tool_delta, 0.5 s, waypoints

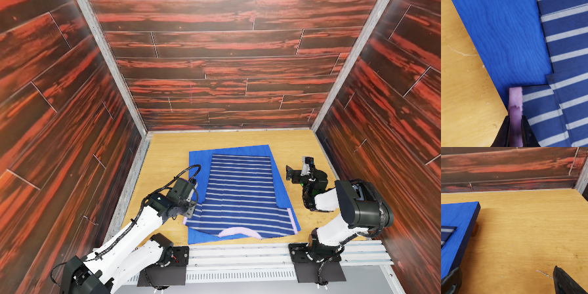R 383 765 526, -8 29 95, 100 7 7, 92. L -147 758 320, 14 91 40, 94 1 -35, 12. Camera 867, -1 75 66, 100 1 0

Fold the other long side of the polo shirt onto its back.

R500500500500500500501 L520499503498518501488
